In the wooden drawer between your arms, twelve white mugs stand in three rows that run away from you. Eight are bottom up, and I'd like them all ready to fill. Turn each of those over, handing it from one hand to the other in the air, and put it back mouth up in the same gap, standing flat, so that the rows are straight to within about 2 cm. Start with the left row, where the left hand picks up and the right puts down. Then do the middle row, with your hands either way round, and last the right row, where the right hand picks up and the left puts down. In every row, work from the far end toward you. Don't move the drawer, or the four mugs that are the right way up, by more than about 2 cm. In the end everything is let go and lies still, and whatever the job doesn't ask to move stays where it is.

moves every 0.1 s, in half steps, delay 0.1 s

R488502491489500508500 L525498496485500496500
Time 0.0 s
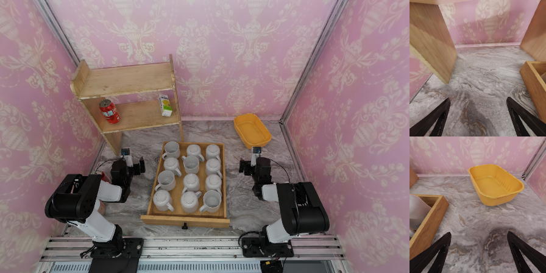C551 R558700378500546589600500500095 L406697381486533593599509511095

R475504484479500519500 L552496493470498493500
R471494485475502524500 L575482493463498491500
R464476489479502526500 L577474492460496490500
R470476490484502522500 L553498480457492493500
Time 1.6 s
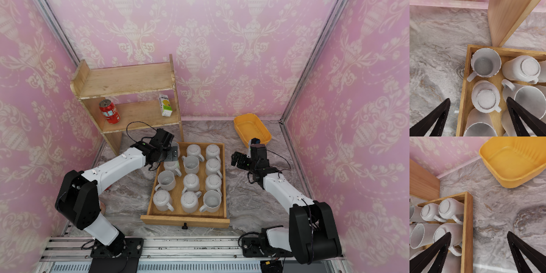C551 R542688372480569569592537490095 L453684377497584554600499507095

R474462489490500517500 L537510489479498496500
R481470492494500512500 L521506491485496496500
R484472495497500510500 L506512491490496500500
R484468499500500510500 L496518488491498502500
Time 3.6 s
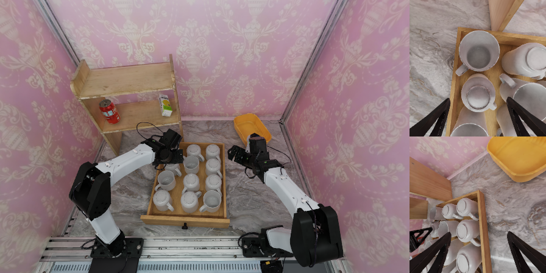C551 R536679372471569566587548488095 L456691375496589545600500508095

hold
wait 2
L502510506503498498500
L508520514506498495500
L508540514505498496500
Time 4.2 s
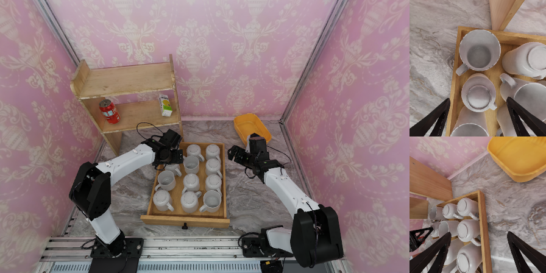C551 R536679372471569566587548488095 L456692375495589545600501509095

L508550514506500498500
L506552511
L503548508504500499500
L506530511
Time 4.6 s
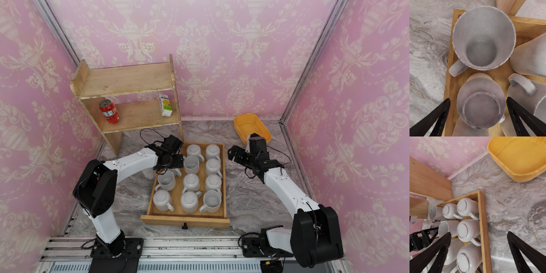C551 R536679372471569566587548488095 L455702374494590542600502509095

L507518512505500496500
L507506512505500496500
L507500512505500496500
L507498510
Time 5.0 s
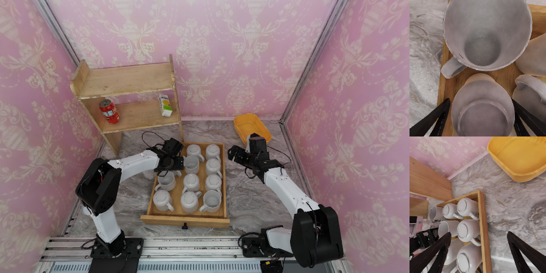C551 R536679372471569566587548488095 L455705374494590543600502509095

L506496508
L506496508
L505496506
L505498506503500498467
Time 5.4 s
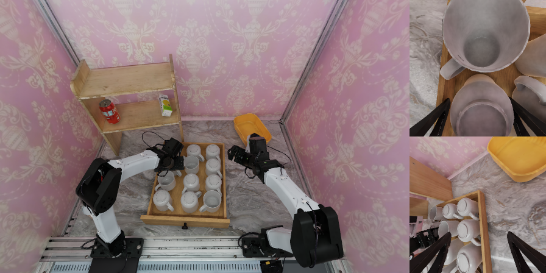C551 R536679372471569566587548488095 L456705375494590543600502509095

L504498505503500498467
L501498502502500499483
L501498502502500499489
L501500502502500499489
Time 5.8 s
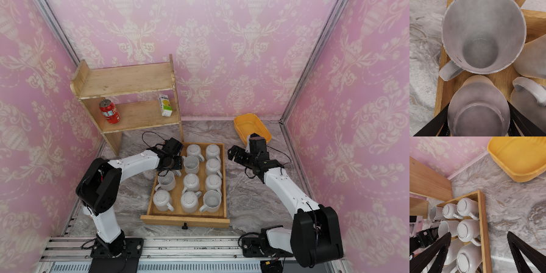C551 R536679372471569566587548488095 L456705375495590544600501509074

L501498502502500499489
R491506492489502506500 L499470496498500501490
R485512484478502511500 L494440489497500502490
R474500479473502518500 L493412488
R464488479471502522500 L494384492498500501490
R470490483478502517500 L499392498
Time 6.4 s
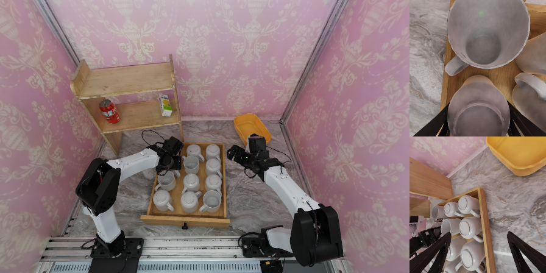C551 R534678370468572562584551483095 L455702373492591540599504509074

R471490482478502517500 L506388505508500494490
R473492481476502518500 L509390506508500491490
R472486483476502518500 L513388510510500490490
R464476482475502524500 L515378514517500480490
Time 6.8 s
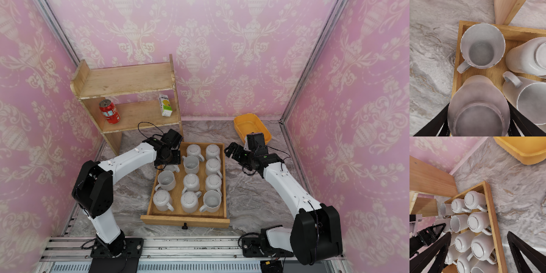C551 R530674368463574556579557478095 L456691374493591541599503510074

R456470478472502526500 L514374512520498470490
R449466476467502530500 L516384505523500460490
R448464474464502532500 L522394506525500453490
R448464474463504533500 L526402508527500447490
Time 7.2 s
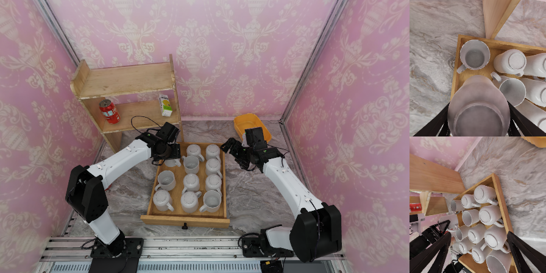C551 R524666367454573550571564472095 L458679375503589546599492509074

R447464470461504532500 L531412504528502444490
R444462469460502533500 L536416505528502441490
R445460471460502533500 L538410507530504437490
R447458473460502533500 L539404508533504435490
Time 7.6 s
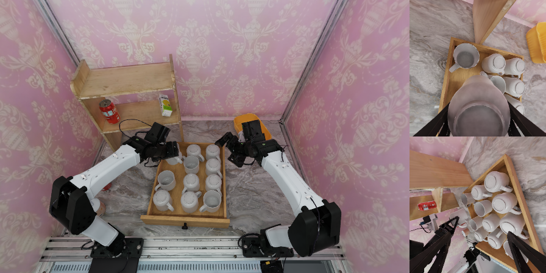C551 R516657365441570540558571461095 L461673373523582553594467509074

R447458473460502533500 L540400510536504432490
R447458473460502533500 L542396509538504431490
R445458474460502533500 L542394509540506430490
R446458475460502533500 L542388509541506429490
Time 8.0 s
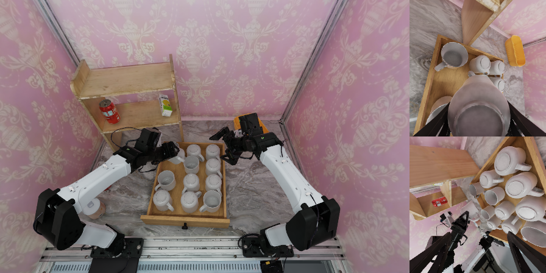C551 R508648363431565531546573449095 L463670371542569559582444507074

R446458478460500533500 L539384508541506429490
R447454483464500532500 L539378505543508427490
R446450488466500531500 L537372502546508428490
R446454488467500530500 L534366499547508427490
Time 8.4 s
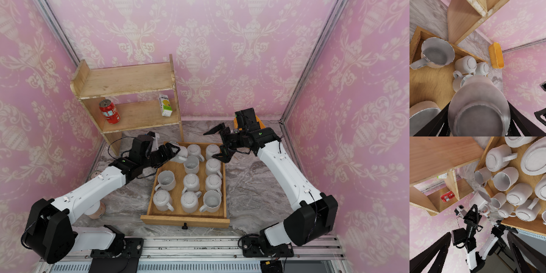C551 R502641361422559523536571440095 L466668370555553564567426504074

R447458493469498529500 L532362496547508427490
R451470495469498526500 L531356491549510425490
R452476499471498522500 L532354483550512427490
R457498500474500515500 L528362481548512431490
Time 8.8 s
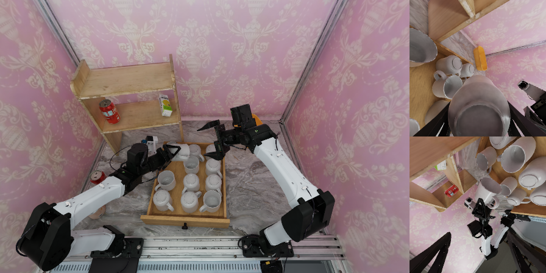C551 R494635360415550515526565429095 L470665368567529568542409497074

R464512502477500510500 L525368481546512438490
R471522505480500507500 L521376481542510446490
R479524506485500504500 L518390487537510459490
R485526504487498502500 L515412486529510468490
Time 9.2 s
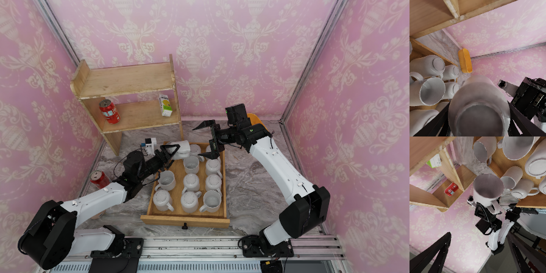C551 R491635360413548512523561424095 L472659367571508570522403489074

R487524500490498500500 L512426486525508473490
R489524498492498499500 L512440483521508479490
R488526497492498499500 L514448482520508480490
R489526498492498499500 L514448485520508480490
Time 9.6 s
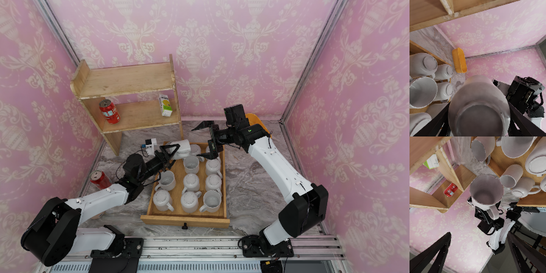C551 R490635360413548511522559423095 L473658366572504569516402489074

R490526500490498497500 L512448486520508480490
R491524502493498498500 L510442490522506483490
R491522502493498498500 L508436491524506485490
R493520500494498499500 L507432492525506486490
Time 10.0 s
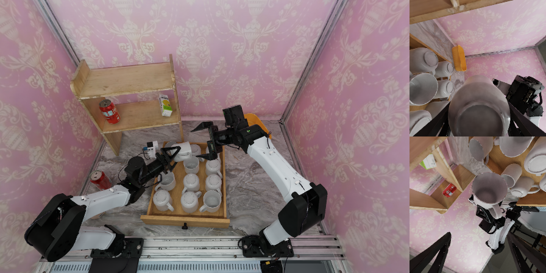C551 R489636360413548510523558422095 L474661365573503568513401490074

R493518500494498499500 L506434491523506487490
R494518502494498499500 L506436491522504489490
R494520502494498499500 L506438491522504489490
R496518501 L506440491520504490490
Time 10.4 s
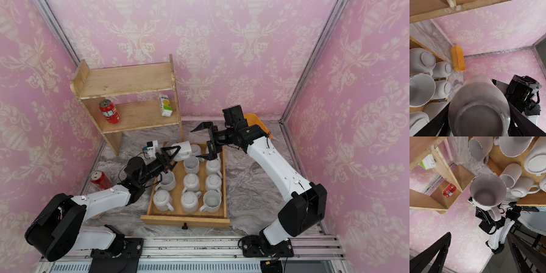C551 R489637360413548510523558422095 L474659365573501568511401489074

R496512498 L504446492518504491490
R496502498 L502454496515504494490
R499498498 L500464497511502494490
L501476502508500497490
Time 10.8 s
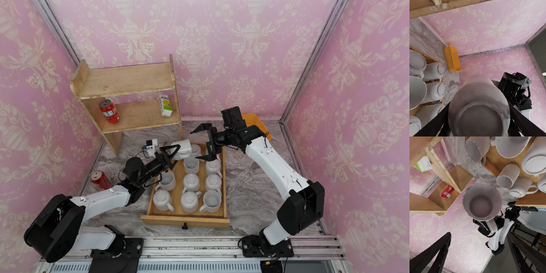C551 R488639360413549508524556421095 L475654364575493566507402482074

L500486503
L500496503
hold
L500504503
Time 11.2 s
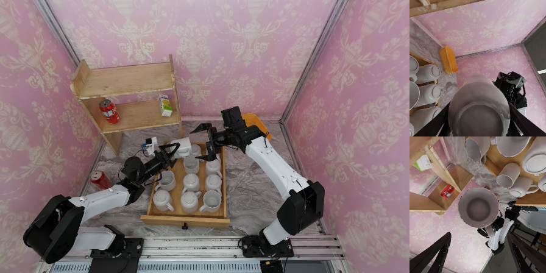C551 R488639360413549508524556421095 L475652364574491566506402480074

L500504503
L500504503
L498504501
L498506501
L500506500
L500506500
L500506500
L500506500
L500506500
L500504500
R490506513504502502500 L500504500
R480510523510504503500
R467528530507504502500
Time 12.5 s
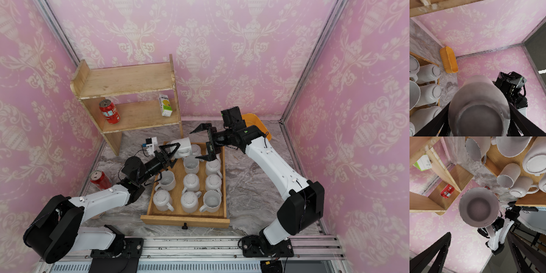C551 R488639360413548509524557421095 L475652364575491566507402480074

R459542531
R460546530502502499500
R465544527500504497500
R474528522
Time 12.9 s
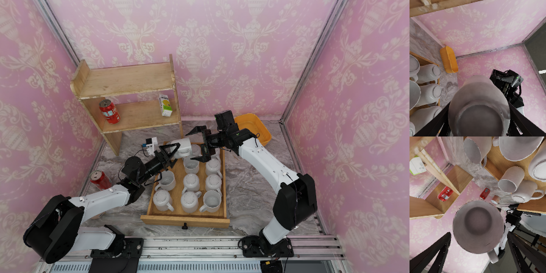C551 R482648364413548508524556421095 L475652364575492566507402480074

R482520516502504499500
R490508513
R494504509
R496502508
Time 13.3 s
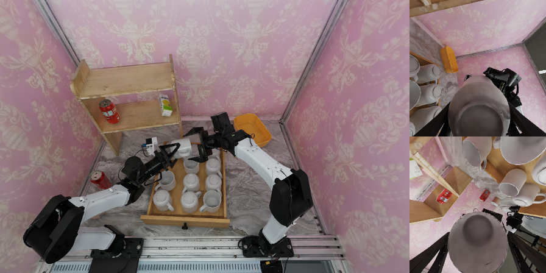C551 R480650365413548508524556421095 L475652364575492566507402480074

R498502507
R496502505
R496502505
R498502504502502499466
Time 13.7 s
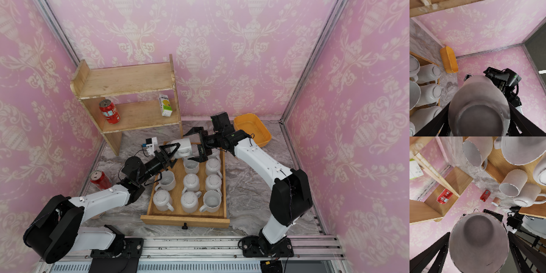C551 R480650365413548509524557421095 L475652364574492566507402480074

R498502504502502499466
R500500503500500500482
R500500503500500500485
R498500501500500500485
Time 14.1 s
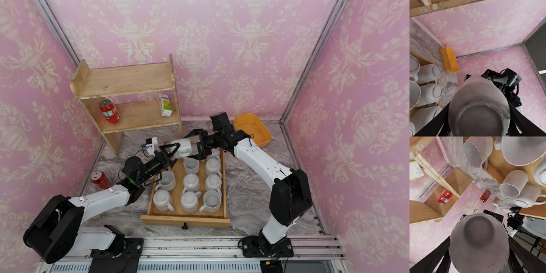C551 R479650365413549509524557421077 L475652364575492566507402480074

R500500503500500500485
L499500498500500500522
L497500500500500500522
R509502498499498498490 L486504491498506501515
R517496492497496500490 L474510482495510504500
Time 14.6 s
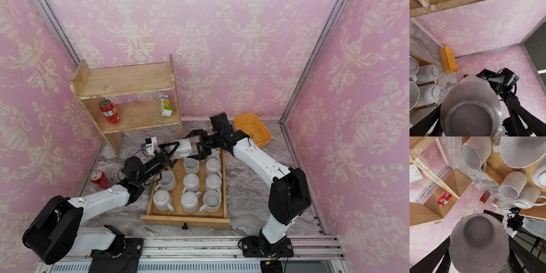C551 R479652366414549509524556420077 L475651364574491566506402479095

R531502494499496496490 L449520479491506504500
R540508497501498492490 L429532479488502507500
R541506501501500492490 L446532485488502504500
R530498507513496488490 L457544483483500510500
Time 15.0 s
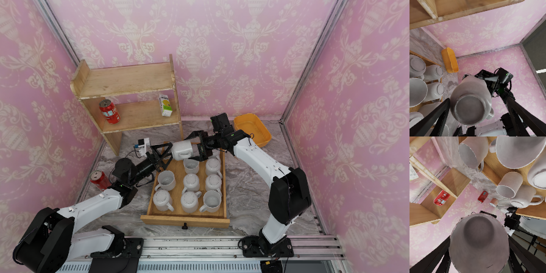C551 R481653365414551507526554420077 L466650362574490566507403478095

R514482505526488485490 L463570478475502517500
R500480507537482479490 L458588474467496523500
R496480511543478475490 L458594474464494525500
R489490506543474470490 L468588474462494526500
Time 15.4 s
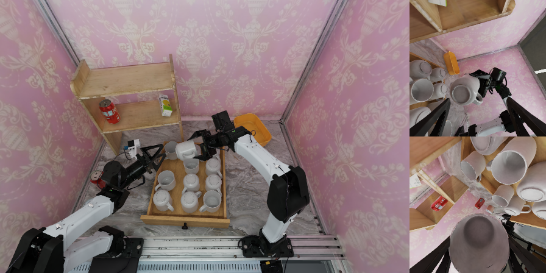C551 R484656368421561510536558427077 L458648358572493569511403478095

R485500504542472466490 L470582480461490527500
R482504503541472464490 L476588475457490530500
R481504505541472464490 L481590472457490533500
R479502506541472464490 L481588469458490534500
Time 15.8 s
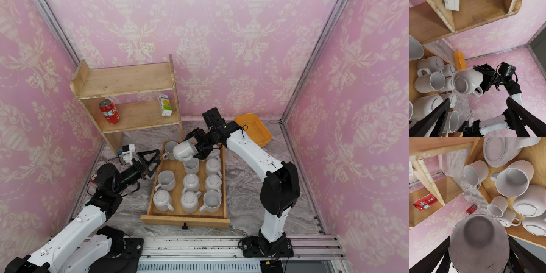C551 R480659368431572512554561442077 L455651353570503572520403485095

R479502509541474464490 L480590467458488534500
R477502510541474464490 L477590467457488535500
R477502510541474464490 L476588465457486535500
R476500511541474464490 L474586462457486535500
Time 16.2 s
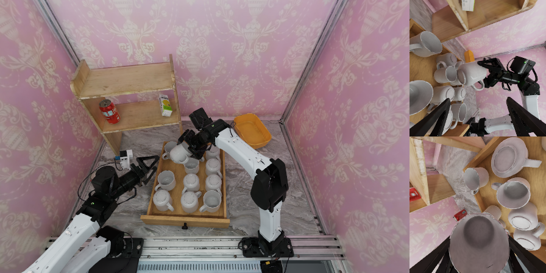C551 R475663369444581516572557460077 L452655348565518574532405495095

R475500514541474464490 L473584461458486537500
R476498515541474464490 L469586459458484537500
R476500515539476463490 L466584458459484539500
R478500517539476463490 L463580455458484537500
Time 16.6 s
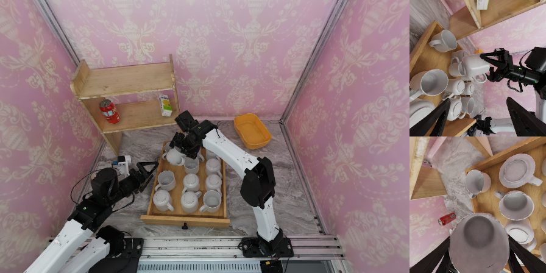C551 R469668369457587524586548480077 L450659342558533574544410506095

R478498517541476461490 L462578456458482537500
R478498517541476461490 L459576453458482537500
R479498519541478461490 L458576451459482536500
R479496521542478463490 L455576451458480537500
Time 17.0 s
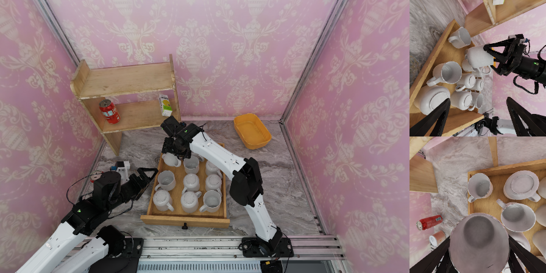C551 R463672370470589534595532499077 L448664336549548572554418518095

R480496523542478463490 L455578451457480540500
R477492525545478466490 L453574451459480541500
R472488529544480469490 L451574452459480541500
R469488529542482476490 L448570451461480542500
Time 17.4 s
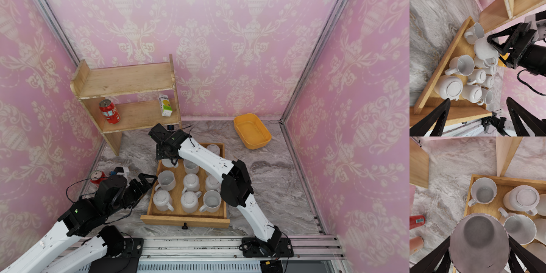C551 R457678371482587546598511518077 L445669329538564567564429531095

R469486529537486482490 L448564451465480539500
R481480525528492491490 L453556461471482535500
R493480520521498494490 L457552470476486531500
R500480520516502498490 L463546478479488526500
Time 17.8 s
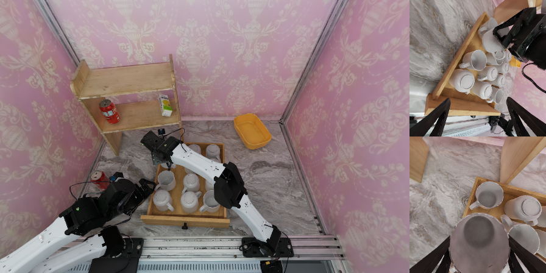C551 R453682372486583553597500525077 L443673324529573562568439539095

R505486516512502499490 L470542480481492525500
R505494514509502498490 L474540479483494523500
R507500510506502498490 L475538481483494523500
R509500508506502498490 L475538481484494522500
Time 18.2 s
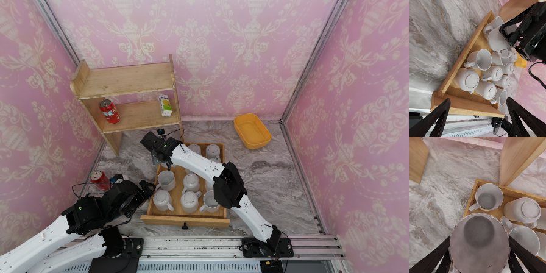C551 R453683372486583554597499525077 L442674323527575560570441541095

R507500510506502498490 L475536481484494522500
R507494510506502498490 L475534484486494521500
R504484512507502500490 L474534485486494521500
R504482512508502501490 L470532487487494520500
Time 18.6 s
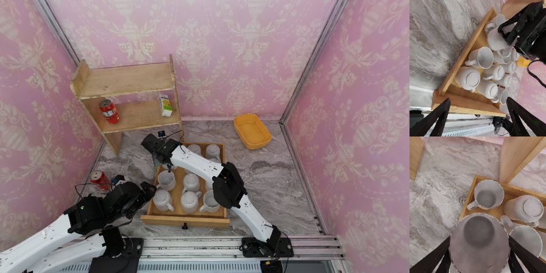C551 R454686372488584553597498525077 L443675322526576559571443542095

R504482512508502501490 L472532486487494520500
R504482512507502500490 L472530486487494520500
R506482511507502500490 L472532486487494520500
R504482509507502500490 L474528489489496518500
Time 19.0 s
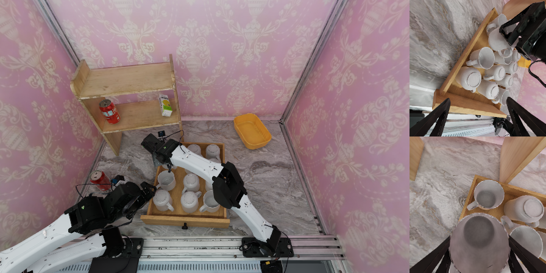C551 R454686372488583554597498525077 L442676322524577559571445543095

R503482508506502501490 L480520490491498514500
R502484506 L484514492494498509500
R499486506 L491508494496500505500
R498486504 L496504498
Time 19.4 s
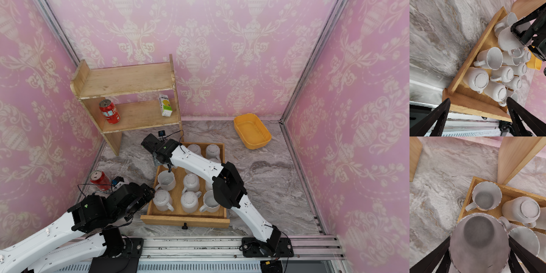C551 R455685373489583555597496524077 L440679321518581556574451546095

R497486502
R498488501
R498492501
R500494500
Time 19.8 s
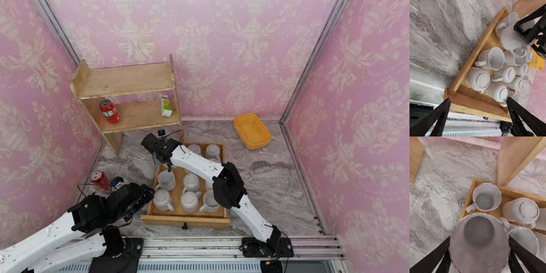C551 R454684373489582556597497524077 L439679320518581555574452547095

R499494498
R499496498
R500496500
R500496500
R500496500
R499496498
R500496500
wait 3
R492484503507500510490
R484472509513500518490
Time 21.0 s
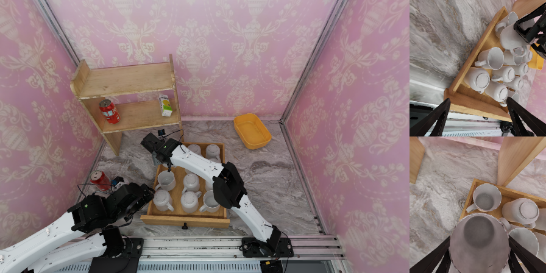C551 R454684373488582557597497524077 L440679321518581556574452546095

R487498510512500516490
R492526509508502511490
R496554505504502505490
R501572502
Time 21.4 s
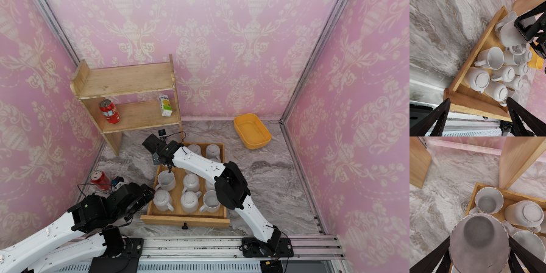C551 R453686374484579559597502524077 L440679321518581555574452546095

R504562499502502499490
R503550500502500499490
R501546502500500497490
R501558502498500494490
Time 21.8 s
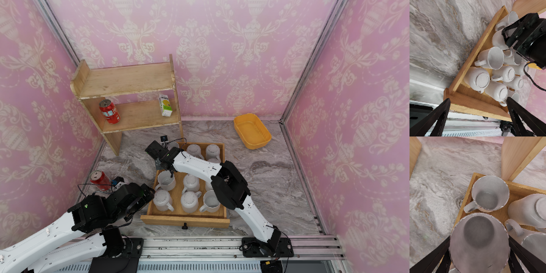C551 R454694373485580559597500524077 L440679321518581555575452546095

R504556499497500492490
R506554498497500492490
R508556497496502491490
R509556496496502491490
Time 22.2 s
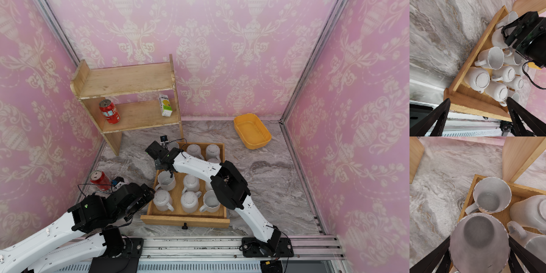C551 R453694374484579560597502524077 L440679320518581555575452546095

R509554496496500491490
R509554496496500491490
R508548497494500492518
R505532496495500494518
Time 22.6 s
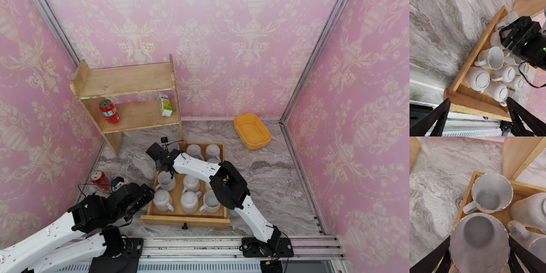C551 R454699374486580559597499524080 L440679320518581555575452546095

R512494493494500492514 L499504498495494506500
R521472484490500487500 L499510498490490513500
R511444484491498492500 L504514502484488522500
R501426484492496499500 L508508507482488526500
